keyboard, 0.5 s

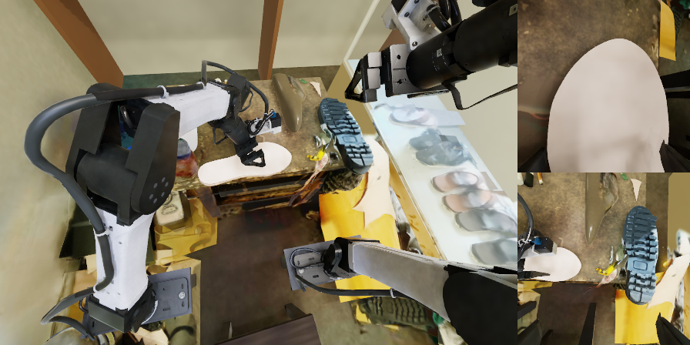R 229 240 281, -9 87 48, 98 -2 21, 92. L 44 531 312, 56 83 -9, 23 -26 -94, 92. Camera 557, 8 91 42, 100 -9 0

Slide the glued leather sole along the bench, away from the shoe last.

L> s13 e1
